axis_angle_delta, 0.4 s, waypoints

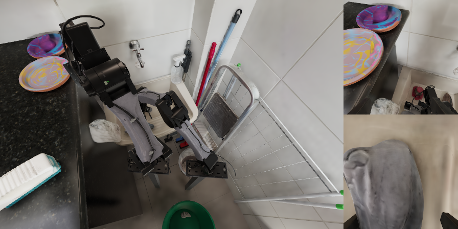R 243 254 190, -32 23 -92, 91 34 -23, 88. L 183 314 707, 65 59 -49, 67 -74 0, 69. Camera -182 39 1055, 51 1 -86, 6 -100 2

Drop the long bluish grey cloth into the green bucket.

right position: -1.1 -0.4 -2.2; rotation: -0.55 0.83 0.08 2.3; gripper: 7.8
left position: 0.0 0.0 0.0; rotation: 0.98 0.07 -0.19 0.1; gripper: 6.9
